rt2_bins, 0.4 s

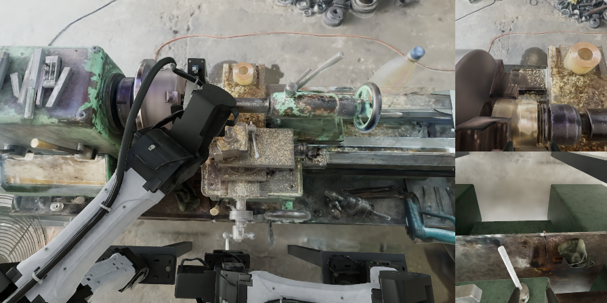R 37 69 996, 17 8 -98, -1 100 8, 17. L 364 122 1192, 76 1 -64, 0 -100 -1, 24. Camera 102 52 1722, 28 2 -96, 2 -100 -2

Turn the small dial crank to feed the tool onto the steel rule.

0 128 114 127 99 128 127 240 128 128 128 128 128 128 200
